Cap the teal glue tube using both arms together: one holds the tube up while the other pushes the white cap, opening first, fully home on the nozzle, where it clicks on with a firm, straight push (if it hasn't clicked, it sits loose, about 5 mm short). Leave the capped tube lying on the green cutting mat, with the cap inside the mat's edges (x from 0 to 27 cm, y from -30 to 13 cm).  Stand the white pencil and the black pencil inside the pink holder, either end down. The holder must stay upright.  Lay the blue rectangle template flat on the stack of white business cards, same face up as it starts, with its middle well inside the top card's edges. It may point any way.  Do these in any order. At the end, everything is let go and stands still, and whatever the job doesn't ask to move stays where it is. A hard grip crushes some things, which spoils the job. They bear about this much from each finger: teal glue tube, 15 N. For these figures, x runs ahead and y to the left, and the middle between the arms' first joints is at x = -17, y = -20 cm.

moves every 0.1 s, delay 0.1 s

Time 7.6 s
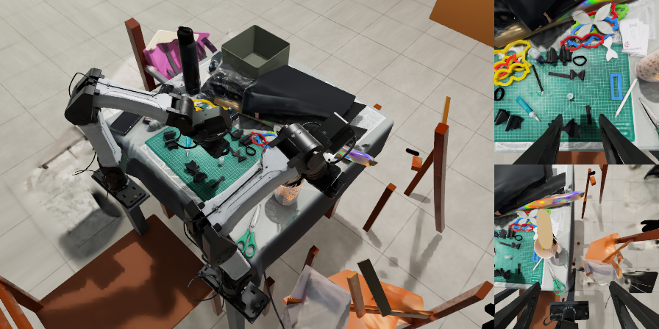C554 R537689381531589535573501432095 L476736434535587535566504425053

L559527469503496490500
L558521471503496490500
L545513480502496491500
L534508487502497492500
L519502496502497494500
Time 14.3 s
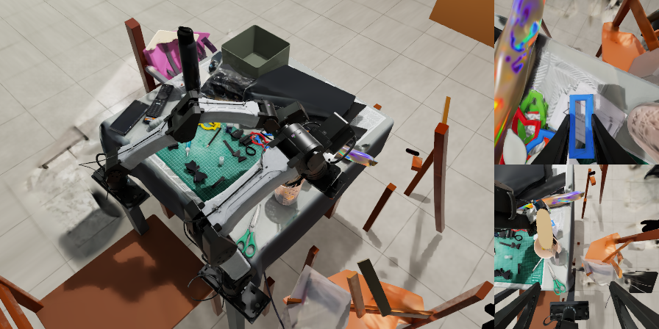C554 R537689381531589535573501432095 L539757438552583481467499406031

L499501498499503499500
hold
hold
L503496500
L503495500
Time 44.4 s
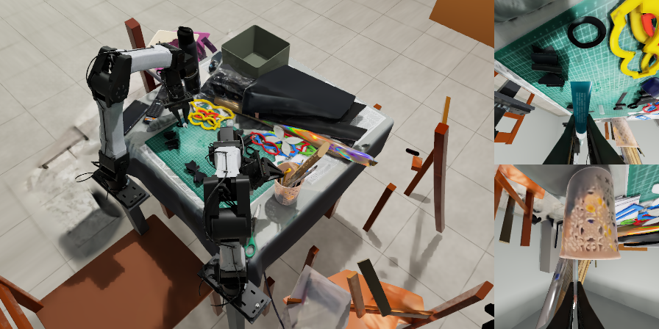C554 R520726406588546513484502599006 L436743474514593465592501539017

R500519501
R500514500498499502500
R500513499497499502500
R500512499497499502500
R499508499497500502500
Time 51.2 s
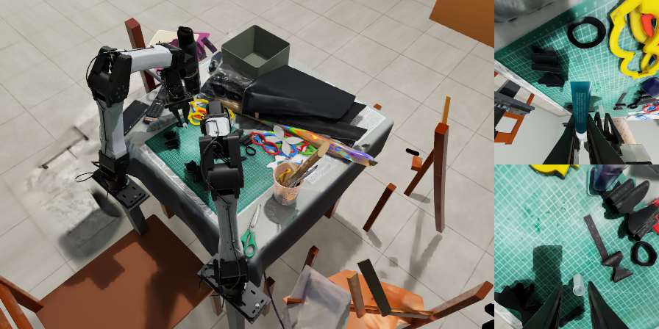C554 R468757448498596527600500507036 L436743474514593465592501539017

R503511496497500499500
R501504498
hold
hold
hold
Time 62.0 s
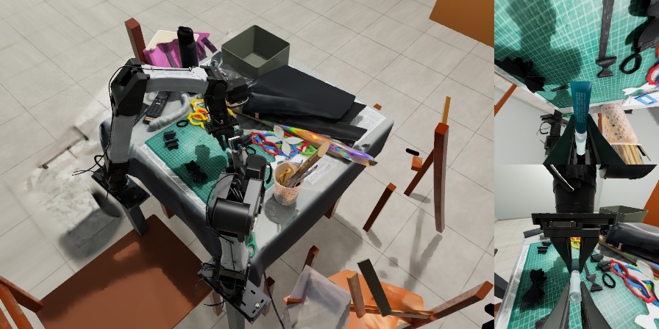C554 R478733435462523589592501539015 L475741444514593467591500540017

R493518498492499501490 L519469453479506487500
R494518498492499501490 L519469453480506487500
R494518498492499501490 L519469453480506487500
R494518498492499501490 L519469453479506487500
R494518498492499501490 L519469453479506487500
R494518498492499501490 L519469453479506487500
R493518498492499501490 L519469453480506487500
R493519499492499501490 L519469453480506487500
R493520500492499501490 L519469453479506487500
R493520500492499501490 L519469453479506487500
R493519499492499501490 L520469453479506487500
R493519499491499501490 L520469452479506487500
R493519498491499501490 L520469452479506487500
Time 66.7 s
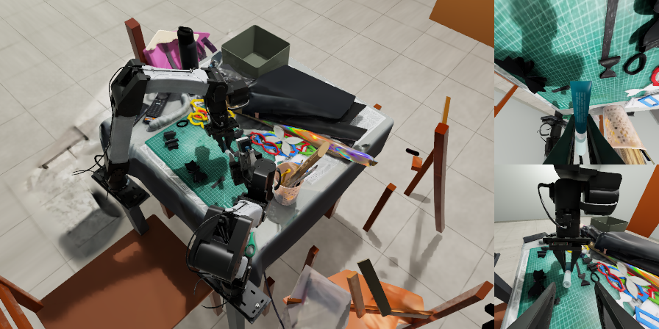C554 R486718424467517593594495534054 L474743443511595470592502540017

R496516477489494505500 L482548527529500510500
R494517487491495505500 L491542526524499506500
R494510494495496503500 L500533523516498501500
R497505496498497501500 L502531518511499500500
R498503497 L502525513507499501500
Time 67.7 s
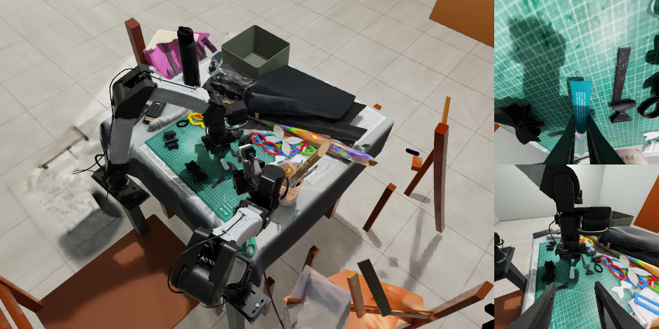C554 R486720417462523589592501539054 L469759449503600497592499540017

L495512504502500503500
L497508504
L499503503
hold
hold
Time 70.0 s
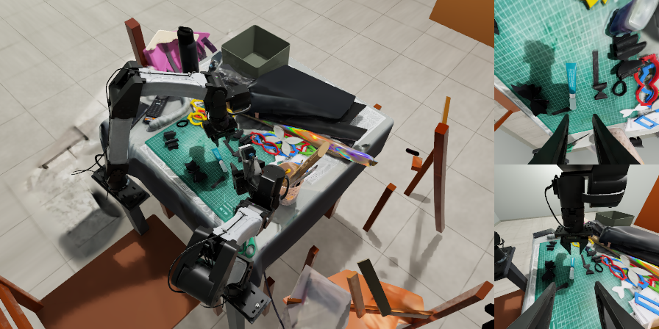C554 R486720417461523589592501539054 L470741450502600500592499540035

L491488497
L495488498
L498488499
L499488500
L500488500
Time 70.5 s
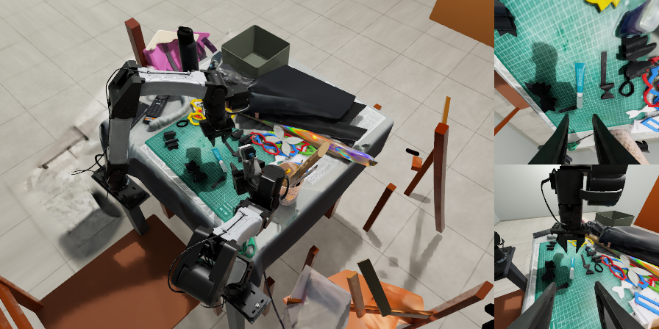C554 R486720417461523589592501539054 L468740450498600498592503540035

L501490500
L501493500
L500498500
hold
hold
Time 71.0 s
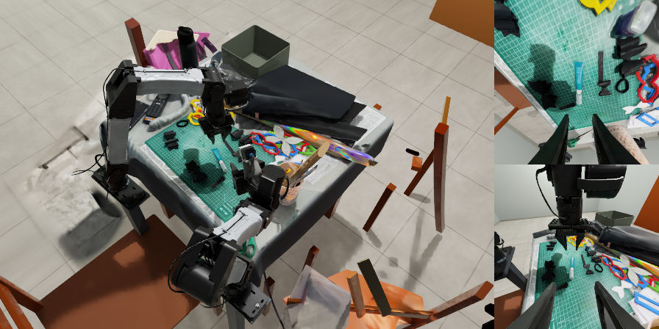C554 R486720417462523589592501539054 L468737450500600499592500540035

hold
hold
hold
hold
hold
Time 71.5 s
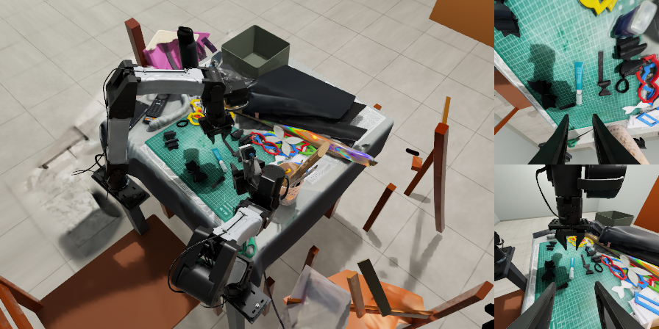C554 R486720417462523589592501539054 L468737450500600499592500540035

hold
hold
hold
hold
hold
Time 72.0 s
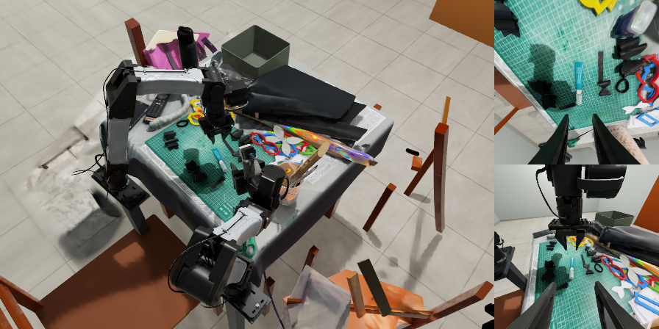C554 R486720417462523589592501539054 L468737450500600499592500540035

done
